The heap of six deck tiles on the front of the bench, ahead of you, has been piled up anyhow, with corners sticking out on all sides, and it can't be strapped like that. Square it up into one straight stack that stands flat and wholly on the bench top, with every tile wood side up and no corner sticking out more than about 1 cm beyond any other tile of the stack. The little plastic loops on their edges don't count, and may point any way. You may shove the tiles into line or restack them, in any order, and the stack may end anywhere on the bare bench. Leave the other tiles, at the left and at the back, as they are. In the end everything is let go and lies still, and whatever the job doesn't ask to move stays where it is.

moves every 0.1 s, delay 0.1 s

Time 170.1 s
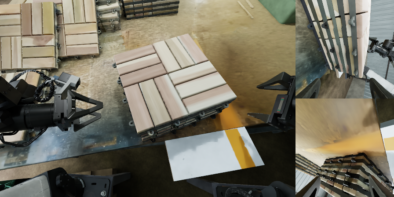C562 R570592294470583548461535415079 L463585283588540524541409500079

R501499502
hold
hold
hold
hold
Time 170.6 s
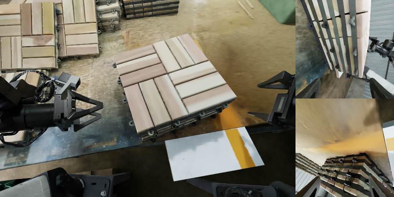C562 R570592294471582548461536415079 L464585283588540524541409501079

hold
hold
hold
hold
hold
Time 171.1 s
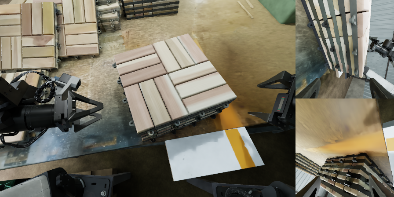C562 R570592294471582548461536415079 L464585283588540524541409501079

hold
hold
hold
hold
hold
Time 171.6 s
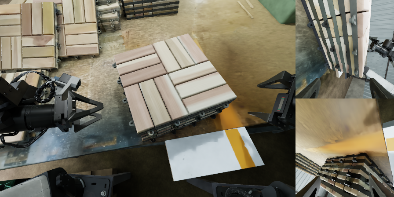C562 R570592294471582548461536415079 L464585283588540524541409501079

hold
hold
hold
hold
hold
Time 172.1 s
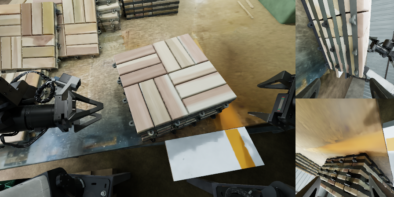C562 R570592294471582548461536415079 L464585283588540524541409501079

done
